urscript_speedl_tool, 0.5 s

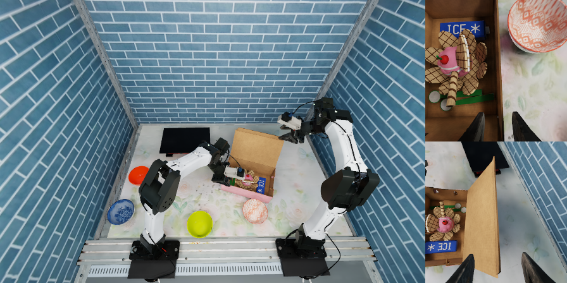R 322 595 552, -62 68 39, 30 -25 92, 53. L 87 780 402, 50 85 -16, -31 1 -95, 33. Camera 889, 1 77 64, 100 -1 0

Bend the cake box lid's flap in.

speedl(in_tool([0.000, 0.001, 0.000, 0.00, 0.00, 0.00]), a=5) # right
rq_move(109) # right
speedl(in_tool([-0.006, 0.004, 0.061, -0.01, 0.00, -0.01]), a=5) # left
rq_move(172) # left
